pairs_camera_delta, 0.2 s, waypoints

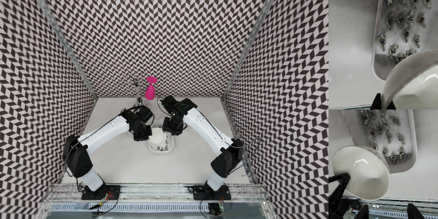R 24 127 741, -26 57 78, 94 33 8, 45. L -100 173 799, 25 58 77, 94 -32 -7, 6. Camera 878, 0 -63 -77

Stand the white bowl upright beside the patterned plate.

R: position x=-1 y=+5 z=+4 rotation rx=+0.4 ry=-0.2 rz=+0.1 grip=-1 | L: grip=-6
